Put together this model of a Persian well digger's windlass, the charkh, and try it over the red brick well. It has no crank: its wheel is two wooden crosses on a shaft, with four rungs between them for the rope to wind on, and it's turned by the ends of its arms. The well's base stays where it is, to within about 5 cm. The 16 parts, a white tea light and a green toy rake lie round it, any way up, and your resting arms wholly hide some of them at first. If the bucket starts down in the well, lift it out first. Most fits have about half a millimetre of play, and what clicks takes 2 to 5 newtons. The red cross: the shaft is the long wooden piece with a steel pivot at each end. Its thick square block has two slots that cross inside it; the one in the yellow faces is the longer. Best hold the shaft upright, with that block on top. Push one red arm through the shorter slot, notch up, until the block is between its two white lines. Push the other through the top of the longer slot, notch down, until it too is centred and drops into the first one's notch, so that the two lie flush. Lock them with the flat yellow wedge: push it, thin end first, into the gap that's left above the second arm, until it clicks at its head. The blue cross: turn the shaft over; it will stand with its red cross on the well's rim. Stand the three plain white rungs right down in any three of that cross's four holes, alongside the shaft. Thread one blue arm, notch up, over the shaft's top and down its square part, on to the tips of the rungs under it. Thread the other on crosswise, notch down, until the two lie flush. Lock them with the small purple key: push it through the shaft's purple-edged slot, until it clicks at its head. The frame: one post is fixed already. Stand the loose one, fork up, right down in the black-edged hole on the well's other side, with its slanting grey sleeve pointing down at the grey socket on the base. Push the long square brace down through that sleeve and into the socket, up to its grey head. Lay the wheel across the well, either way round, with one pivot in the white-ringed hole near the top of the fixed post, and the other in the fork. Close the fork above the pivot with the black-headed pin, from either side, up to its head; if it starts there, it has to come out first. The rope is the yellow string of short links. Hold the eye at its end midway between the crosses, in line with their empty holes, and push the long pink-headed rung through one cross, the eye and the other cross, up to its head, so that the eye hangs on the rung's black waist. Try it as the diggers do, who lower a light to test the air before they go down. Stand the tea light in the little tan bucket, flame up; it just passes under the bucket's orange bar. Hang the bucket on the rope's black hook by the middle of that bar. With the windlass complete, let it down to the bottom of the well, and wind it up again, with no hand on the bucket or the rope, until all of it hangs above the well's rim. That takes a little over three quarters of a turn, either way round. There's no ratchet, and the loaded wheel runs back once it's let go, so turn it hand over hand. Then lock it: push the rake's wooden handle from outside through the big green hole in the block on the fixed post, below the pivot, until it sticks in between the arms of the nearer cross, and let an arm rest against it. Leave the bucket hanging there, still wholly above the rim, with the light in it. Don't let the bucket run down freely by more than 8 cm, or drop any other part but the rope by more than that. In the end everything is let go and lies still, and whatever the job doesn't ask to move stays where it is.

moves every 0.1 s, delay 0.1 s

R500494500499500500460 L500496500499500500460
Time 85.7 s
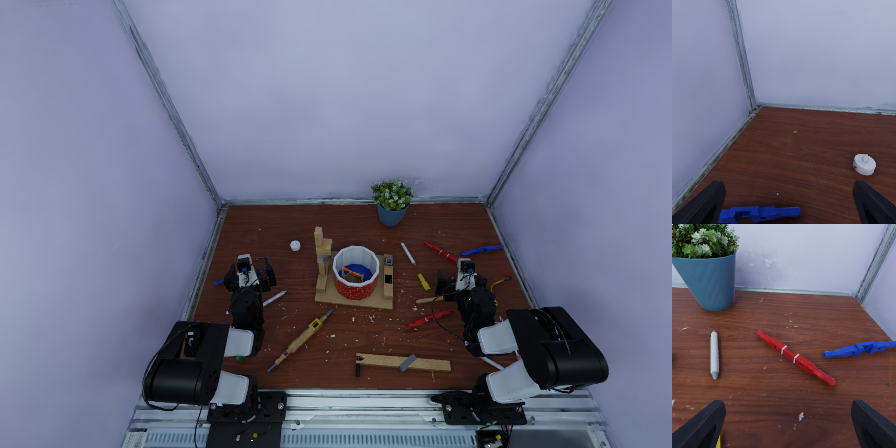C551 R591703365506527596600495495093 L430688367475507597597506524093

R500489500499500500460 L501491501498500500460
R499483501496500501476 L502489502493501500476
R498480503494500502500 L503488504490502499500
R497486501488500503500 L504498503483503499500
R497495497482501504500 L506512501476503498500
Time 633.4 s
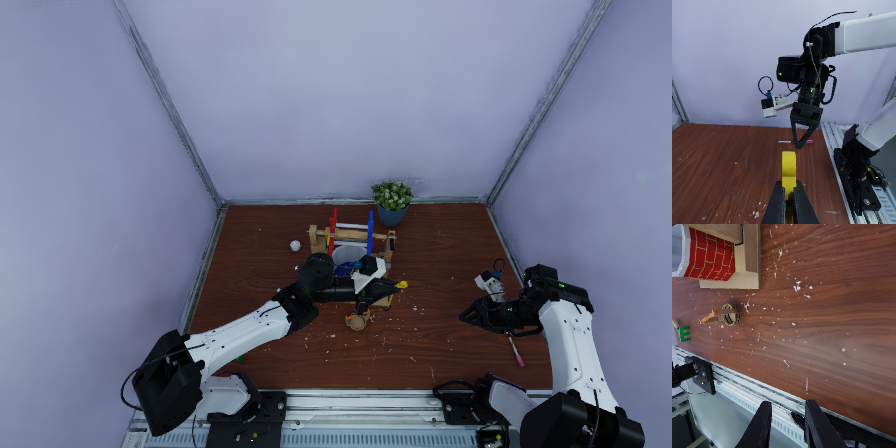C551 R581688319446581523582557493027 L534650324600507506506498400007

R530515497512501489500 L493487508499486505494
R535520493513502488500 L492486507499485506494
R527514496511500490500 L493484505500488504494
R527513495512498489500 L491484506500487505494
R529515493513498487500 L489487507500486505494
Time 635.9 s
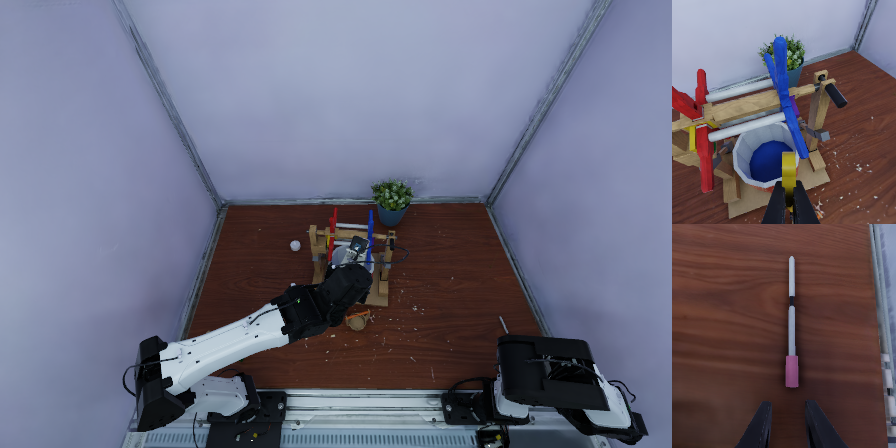C551 R626717297503575566599491507027 L511654343531546583592506462007

R503494505505500498500 L485495509503482495494
R503495504504501499500 L488496509503484496494
R502497502 L490496508502485496494
R502498501 L491494506502488496494
L492494505503489496494
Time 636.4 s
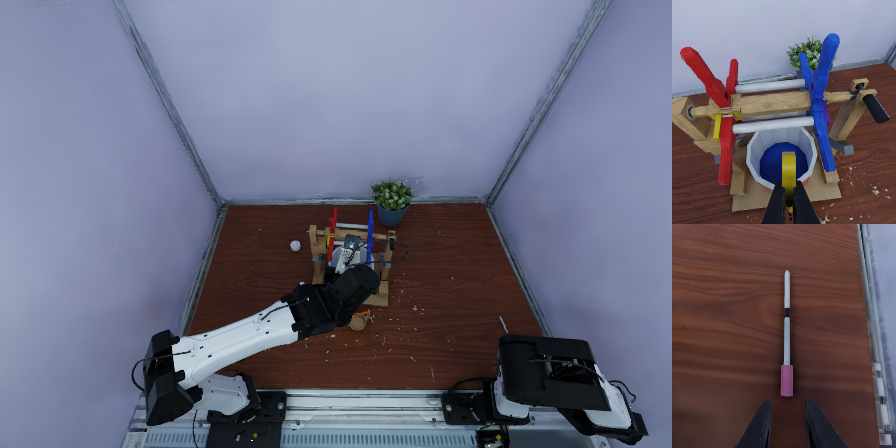C551 R627716299504572570599489507027 L508656346517544588598503479007

L492496505503490497494
L494496504502492498494
L495495503502494499494
L495493501502495499494
L496492501502496499494
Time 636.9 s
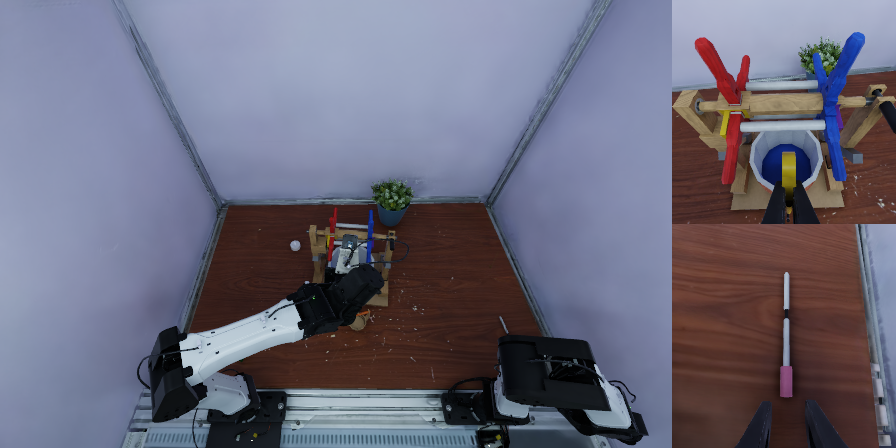C551 R627716299504571570599488507027 L507657348512543589599501486007

L496492501502497499494
L497492500502497499494
L497493500
L498495500
L498499500
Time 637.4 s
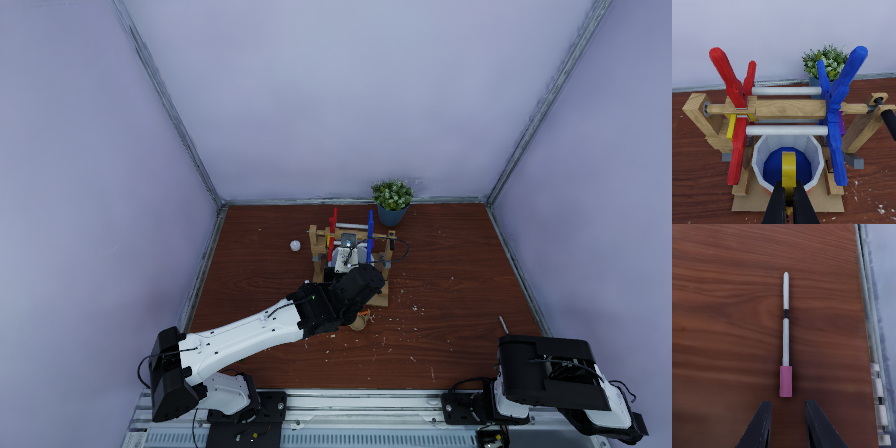C551 R627716299504571570599488506027 L506655348510542590599500489007

hold
hold
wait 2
R503507503499500499500
R505512507499501498500
R505514508
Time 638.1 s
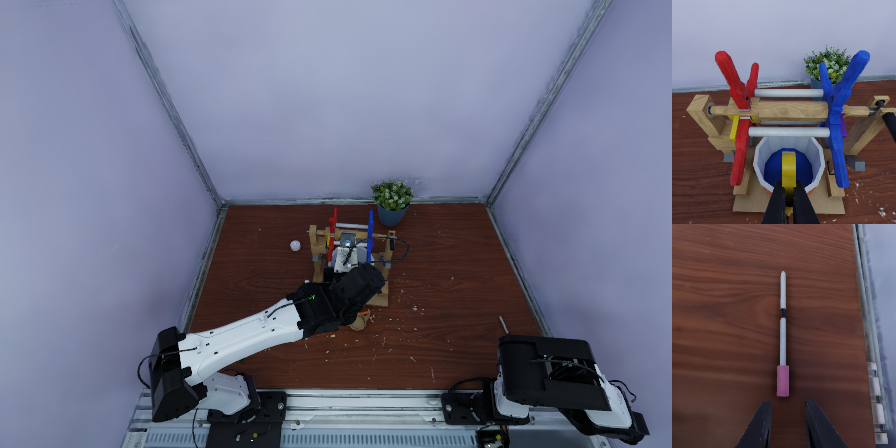C551 R628716299505572570599487506027 L506655348509541591600500490007

R501515508
R501514506
R499513506
R498510505
R496509505
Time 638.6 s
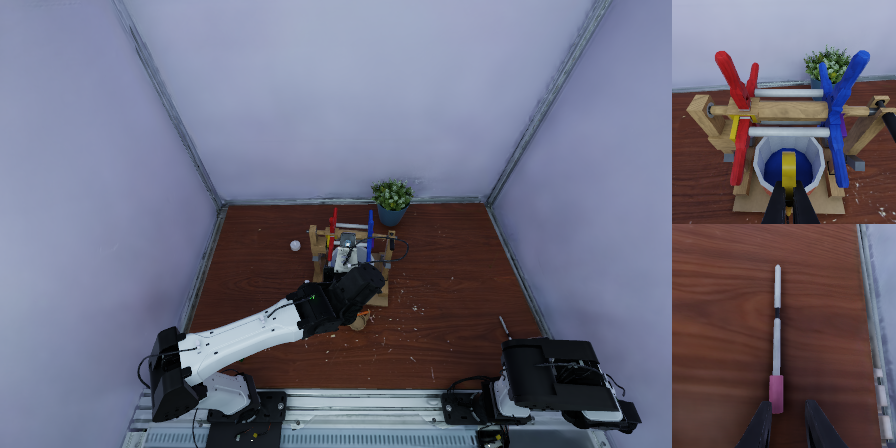C551 R629720301506572569599487505027 L506655348509541591600500490007

R495509505501499502500
R492511505501499503500
R492510505501499503500
R493507504
R495504503
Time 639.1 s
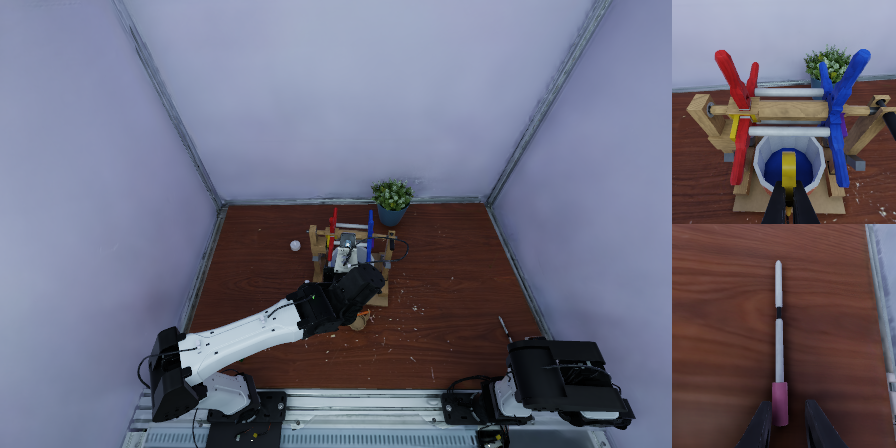C551 R629723303505572569599488506027 L506655348509541591600500490007

R495503503
R494503503
R494503503
R495503502
R497501501
